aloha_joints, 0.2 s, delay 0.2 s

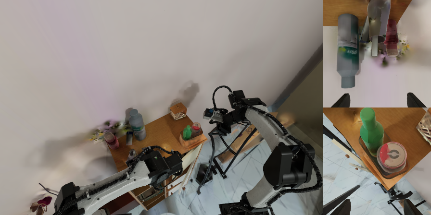R joints -1 99 87 -68 -33 -72, 352 -222 179, 15 54 -83, 96 -27 0, 64. L joints -65 90 78 -88 -54 79, 226 150 224, 69 44 -57, -52 85 3, 66. Camera -47 47 866, 63 -3 -78, -8 -100 -3
[-1.132, 1.576, 1.361, -1.545, -0.944, 1.382, 0.70, -0.012, 1.729, 1.519, -1.184, -0.575, -1.250, 0.68]

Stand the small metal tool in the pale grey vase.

[-1.132, 1.576, 1.361, -1.545, -0.944, 1.382, 0.70, -0.013, 1.717, 1.515, -1.185, -0.586, -1.250, 0.68]
